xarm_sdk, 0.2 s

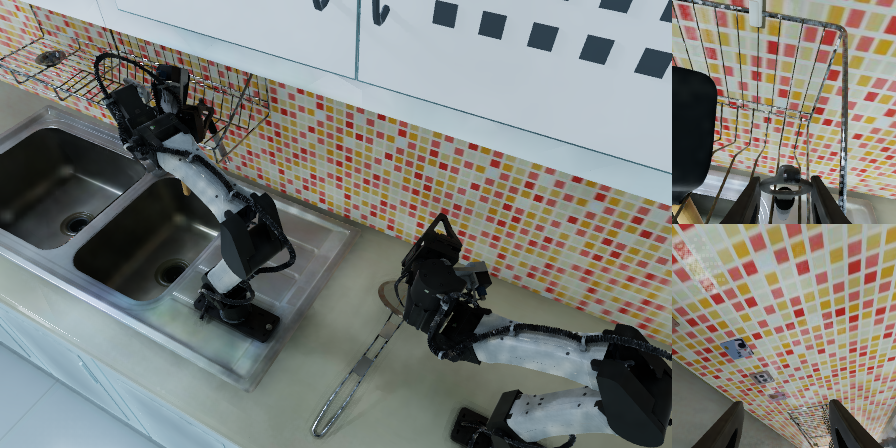R 188 -50 297, 97 26 4, -4 31 -95, 59. L 202 481 368, 97 8 -23, 12 -98 14, 35. Camera -441 -187 994, 59 32 -74, 48 -88 0
right.set_servo_cartesian([187.7, -50.1, 297.1, -87.5, 18.1, -74.3])
right.set_gripper_position(537)
left.set_servo_cartesian([201.8, 480.9, 367.9, 149.9, -74.3, 36.1])
left.set_gripper_position(320)

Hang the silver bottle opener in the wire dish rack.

right.set_servo_cartesian([187.7, -50.0, 297.3, -87.5, 18.1, -74.3])
right.set_gripper_position(543)
left.set_servo_cartesian([198.4, 471.7, 349.5, 169.5, -69.6, 12.3])
left.set_gripper_position(0)
